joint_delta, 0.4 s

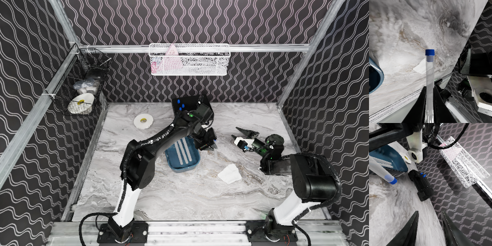R joints -3 97 30 63 -47 -58, 396 -200 160, 71 70 -6, 44 -38 81, 42. L joints -41 122 111 -56 31 -56, 318 -86 153, -8 -60 -80, 19 -79 58, 12. Camera -120 54 886, 62 0 -78, -1 -100 0

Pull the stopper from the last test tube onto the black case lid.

R524540481598437457499 L541493488558636525488
